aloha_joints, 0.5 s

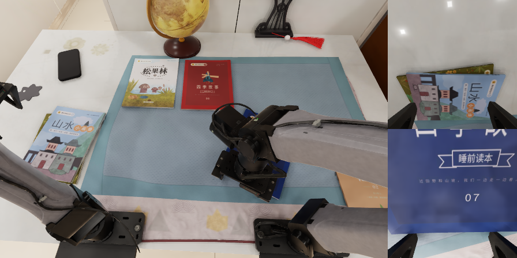R joints 43 75 36 -52 -2 69, 116 -102 12, -5 1 -100, -42 -91 1, 92. L joints 51 108 92 -73 2 -33, 228 506 105, 1 0 -100, 99 -11 1, 91. Camera -45 -5 545, 51 5 -86, 5 -100 -2
[0.882, 1.889, 1.606, -1.270, 0.030, -0.579, 0.99, 0.757, 1.306, 0.622, -0.902, -0.037, 1.201, 1.00]

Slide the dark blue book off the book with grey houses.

[0.882, 1.889, 1.606, -1.270, 0.030, -0.579, 1.00, 0.554, 1.404, 0.711, -0.868, 0.010, 0.982, 1.00]
